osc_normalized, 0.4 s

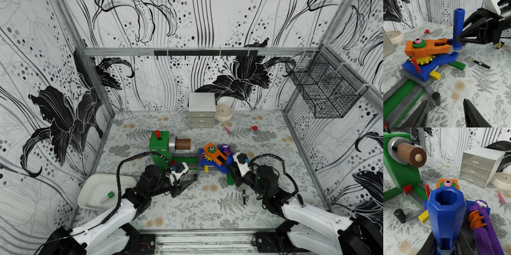R 273 -113 151, 75 60 -28, 63 -78 1, 24. L 216 72 152, 43 -83 -36, -88 -47 0, 43. Camera -125 60 884, 64 -1 -77, -1 -100 0

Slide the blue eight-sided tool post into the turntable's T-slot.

[0.000, 0.003, 0.002, 0.007, -0.009, 0.007, 0.82, 0.000, 0.000, 0.000, 0.000, 0.000, 0.000, 0.09]
